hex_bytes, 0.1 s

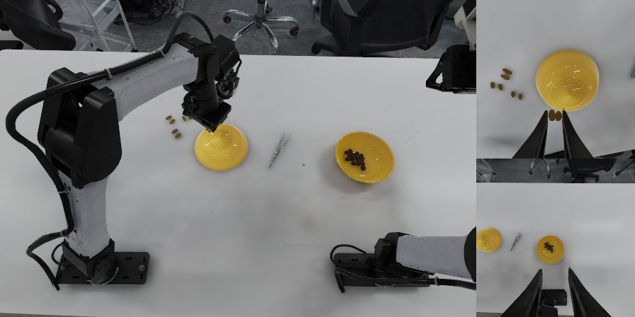R 358 393 356, 0 88 47, 100 1 -1, 34. L -76 621 419, 2 100 4, 83 1 -56, 18. Camera 715, -1 89 46, 100 1 0

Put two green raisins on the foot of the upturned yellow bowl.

8008008008008008009CE8038048228017EF80CD0A
